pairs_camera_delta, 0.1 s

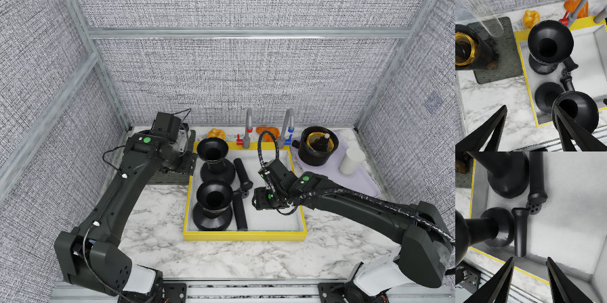R 112 167 810, -33 31 89, 94 4 33, 50. L -144 41 773, 14 21 97, 97 17 -18, 72. Camera 862, 0 -64 -77

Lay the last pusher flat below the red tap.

R: position x=-26 y=+21 z=-4 rotation rx=+1.0 ry=-3.2 rz=+5.4 grip=+1 | L: position x=-30 y=+1 z=-25 rotation rx=+6.4 ry=+7.3 rz=+3.1 grip=+1
